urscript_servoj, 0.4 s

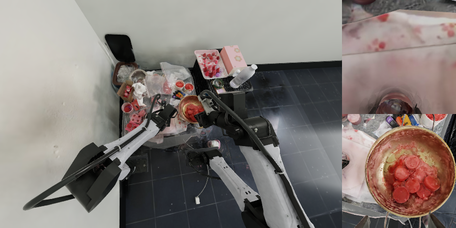R joints 6 59 61 -65 -6 -12, 233 -185 196, 45 17 -88, 35 -94 0, 60. L joints -45 98 56 -32 -10 -32, 266 11 23, 32 -6 -95, -19 -98 0, 36. Camera 112 2 654, 28 -8 -96, -11 -99 5
servoj([0.0997, 1.0226, 1.0667, -1.1332, -0.1124, -0.2174]) # right
rq_move(89) # right
servoj([-0.7783, 1.7086, 0.9688, -0.5584, -0.1783, -0.5564]) # left
rq_move(154) # left

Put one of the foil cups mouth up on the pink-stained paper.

rq_move(87) # right
servoj([-0.7667, 1.7084, 0.9804, -0.5774, -0.1747, -0.5558]) # left
rq_move(167) # left
